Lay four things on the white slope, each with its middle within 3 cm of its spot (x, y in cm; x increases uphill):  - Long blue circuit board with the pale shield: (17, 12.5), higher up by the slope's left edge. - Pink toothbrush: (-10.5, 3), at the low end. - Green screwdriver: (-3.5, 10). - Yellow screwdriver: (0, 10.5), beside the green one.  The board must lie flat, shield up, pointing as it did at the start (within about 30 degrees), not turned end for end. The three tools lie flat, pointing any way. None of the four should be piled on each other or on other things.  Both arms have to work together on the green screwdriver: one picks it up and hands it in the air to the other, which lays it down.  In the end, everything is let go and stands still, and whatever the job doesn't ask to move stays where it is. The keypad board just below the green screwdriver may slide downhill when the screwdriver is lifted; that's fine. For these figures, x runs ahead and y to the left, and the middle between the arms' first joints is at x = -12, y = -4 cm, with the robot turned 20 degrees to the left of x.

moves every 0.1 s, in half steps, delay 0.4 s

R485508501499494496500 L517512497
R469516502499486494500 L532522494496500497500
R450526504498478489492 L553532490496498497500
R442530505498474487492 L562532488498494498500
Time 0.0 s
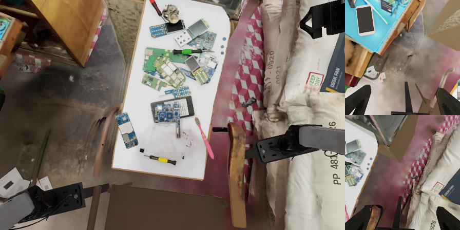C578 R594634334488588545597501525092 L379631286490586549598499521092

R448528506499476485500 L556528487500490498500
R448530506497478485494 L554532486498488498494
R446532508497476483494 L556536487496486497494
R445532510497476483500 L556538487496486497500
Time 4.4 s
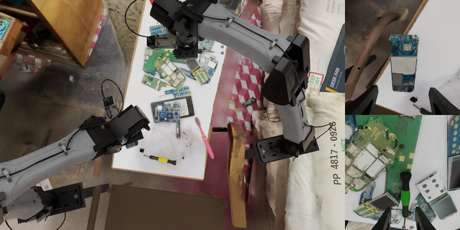C578 R515682340503598521500479598035 L465699275500597523595493531072

R498512502 L501506496
R498512502 L501506496
R498512502 L500504498
R498512502
R498508500
R498504498
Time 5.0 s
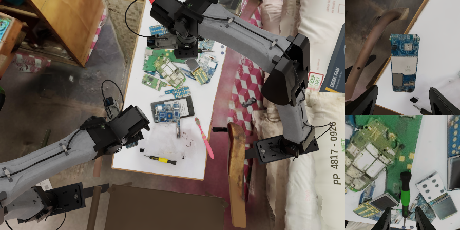C578 R515683340503598521500479598035 L465699275500597523595493531072

hold
hold
hold
hold
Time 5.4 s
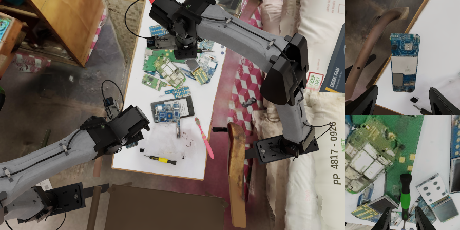C578 R515684340504598521499479598035 L465699274500597522595493531072

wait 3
R496510507 L502514500
R496518511502502500500 L502528500500500498500
R495524513 L500534500
R500518508 L496522497
R503514507 L498516500
R505512507 L502514502
R505514507 L500518500
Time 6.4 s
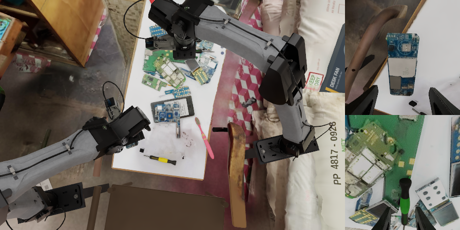C578 R513686341504597522499478598035 L466702275501597523595492531072

R507514507 L498518500
R506514509 L498516500500500498500
R506514509 L500516500
R505512507 L500510500
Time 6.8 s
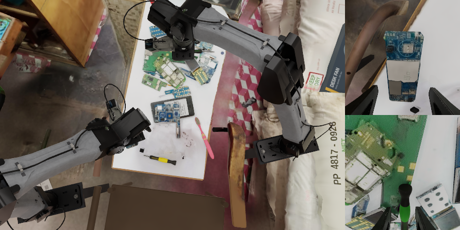C578 R513688342504597522499478597035 L466706275501597523595492531072

R507506505 L500506500
R505502505
R505502505
R505500505
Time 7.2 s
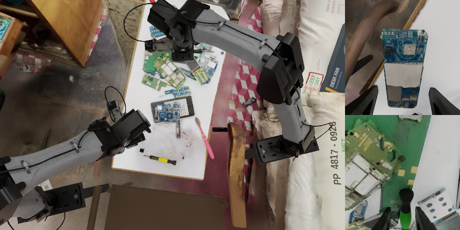C578 R512690342504597522499478597035 L466709275502597523594491531072

R505500505
R505500507
R507500507
R505500507
R505500505
R505500505
R505500505
R505500505
R505500505
R505500505
R503500505
R503500505
R503500505
R503500505
R503500505
R503500505
R503498505
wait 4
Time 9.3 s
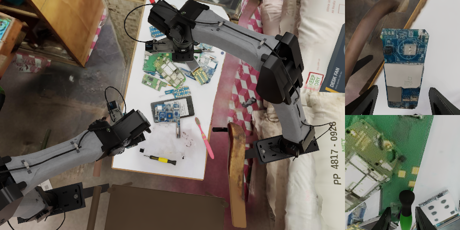C578 R513691342504597522499478598035 L466709275502597523594491531072

R500498500502500500466 L500502500500502500460
R500498500502500500466 L500502500500502500460
R500498500502500500488 L500502500500502502482
R500498500502500500488 L500502500500502500488
R500498500502500500488 L500502500500502500488
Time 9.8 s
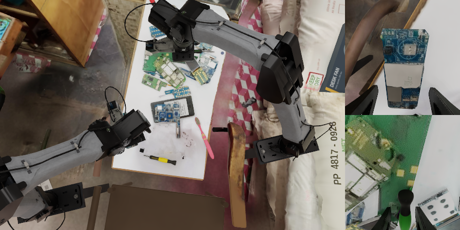C578 R513691342504597522499478598024 L466709275502597523594491531062

L500502500500502500488
R500474500505500505490 L504488503503502496490
R498450500508500510490 L507474505505502493490
R498420498513500517490 L513454509511502488490
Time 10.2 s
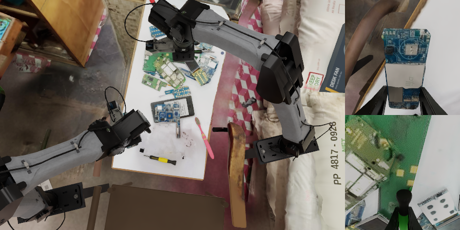C578 R513691342504597522499478598013 L466709275502597523594491531045

R497390495518500522490 L518434512514502480490
R496390489513508529490 L519422526516504479490
R494406480506516532490 L519422536516506483490
R494438470493526533490 L515440560509516494490
R493458464485534536490 L514446584506524501490
R494466470486528530490 L515456570506522503490
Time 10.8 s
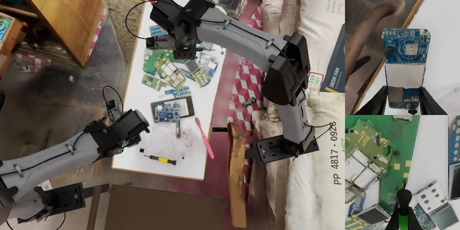C578 R513685343500597526500474597013 L467705275506596526594485531045

R494462466486530532490 L511472567502528509490
R493458464485532536490 L512474574500532512490
R492458468488526530490 L511476567503526507490
R492456466486530532490 L512472572503528507490
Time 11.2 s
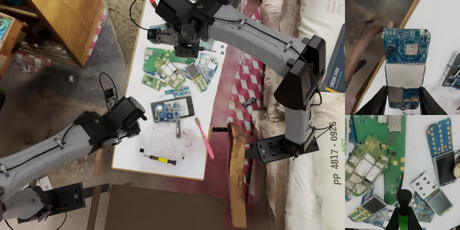C578 R513678340492596526513476596013 L469698284510595529594482527045

R491460462483532535490 L510470575500532510490
R494464466486526530490 L511472569503526507490
R494460466486528530490 L507474567503526507490
R492460468486528530490 L508476561502526509490
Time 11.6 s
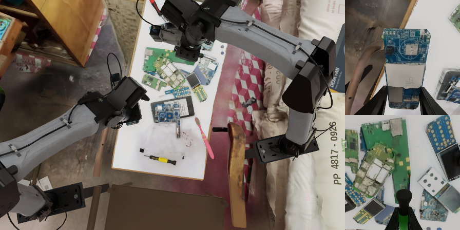C578 R513677336485597521527483595013 L469697293507597525598489517045

R494462468484528529490 L510476565503524507490
R492462466484528531490 L505486556503520505490
R494462466484526529490 L505492546503518505490
R494462466484524528490 L505496538504514503490
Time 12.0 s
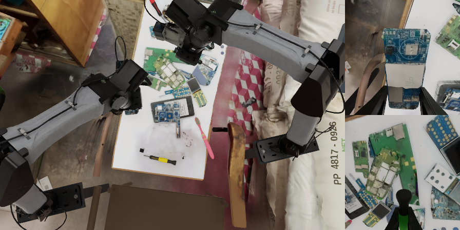C578 R513676333478596518540492591013 L470696302504597522600494507045

R495462473489520524490 L502494531504512503490
R494466478490516520490 L501494525504508501490
R496466479492512519490 L503494525504506499490
R494468480492512519490 L504496523504504499490
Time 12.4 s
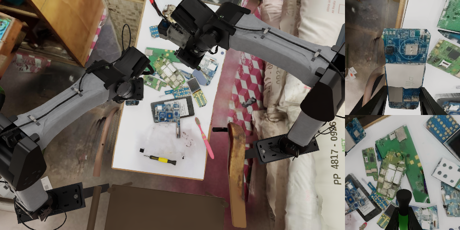C578 R512675329470594515551502586013 L471696309503598521600498499045

R496466481493510517490 L503498525505504497490
R496466481495510517490 L505498525507502497490
R495466483497508516490 L504492521505502497490
R497468485497506514490 L503492517
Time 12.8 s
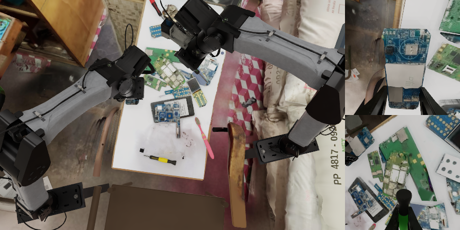C578 R512675327466593514557508582013 L470699310501598520600499496045

R494468487498504512490 L501490515
R494470487498502512490 L501488515
R494470487498502512490 L503486515
R496470487498502512490 L501486515
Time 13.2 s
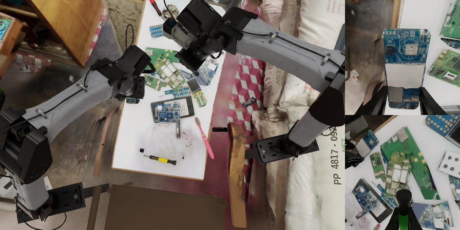C578 R512675326464592514560511579013 L471700311502598521600499496045

R496470487498502512490 L501486515
R496470489500502510490 L503486515
R496468489500502510490 L501486515
R496468489500502510490 L501488515
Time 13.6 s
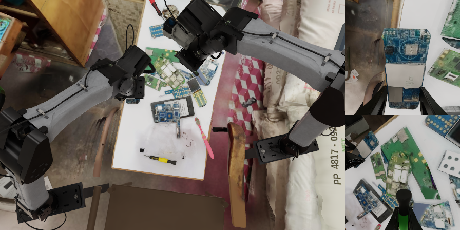C578 R512674326464592513560512579013 L471700311502598520600499496045

R496468489500502510490 L501488515
R496468489500502510490 L501486515
R496468489500500510490 L501486515
R496472489500500510490 L501486515
R496484491499500506490 L501488515
R497494493 L501486515
R497496493 L503486515
R497496493 L506486513
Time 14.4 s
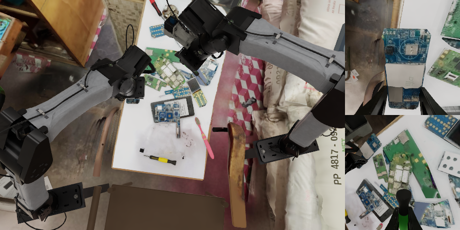C578 R512672326462591514561513578013 L471700311502598520600499496045

R497496493 L506486513
R497496493 L504488513
R497496495 L504488513
R499496496 L502490509
R498496498 L502492509
L502492509
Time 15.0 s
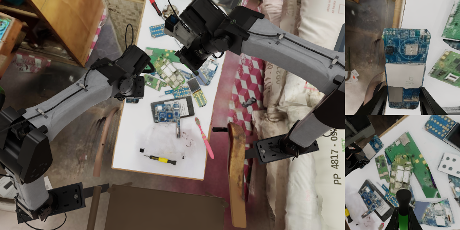C578 R512671325461591514561514578013 L470700312502598521600499495045

L502492509
L504498509
L504504511
L502504509
L501502506
L501500506502502500521
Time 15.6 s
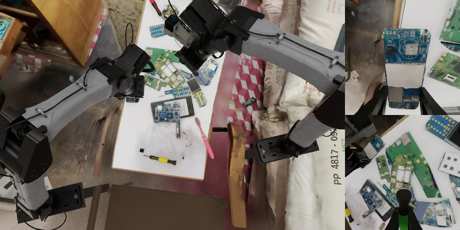C578 R512671325460591513561515578013 L470700312502598521600499495045

L501500506502500500521
L501500506502500498513
L501498506
hold
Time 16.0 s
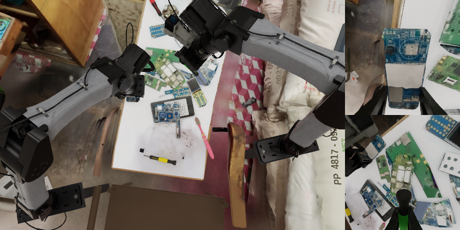C578 R512671325460591513561515578013 L471700313502598521600499495045

hold
R497500495497506506490 L500484502504500499500
R492502490496512511490 L501468504507500495500
R488506479492522521490 L503446507512500492500
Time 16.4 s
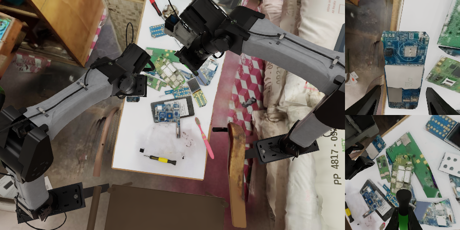C578 R512671325460591514561515578013 L471700313503598522600498495064

R483512470487528526490 L504424509516500489500
R481514460482532527490 L507404505521502486500
R480516457480536529490 L508394502522502482500
R479518459478538530490 L509406485518510481500
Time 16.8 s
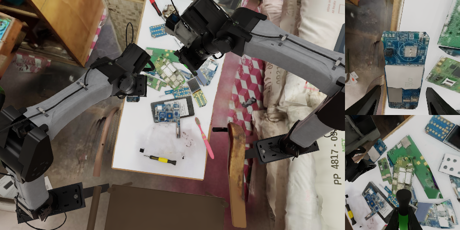C578 R511670325456589515563518576013 L471700313503597522600498495064

R481518460476540530490 L510424469512518482500
R483520462476542530490 L512440451508526481500
R485520464476542528490 L516444442506530479500
R486522467476544528490 L517444436506532479495
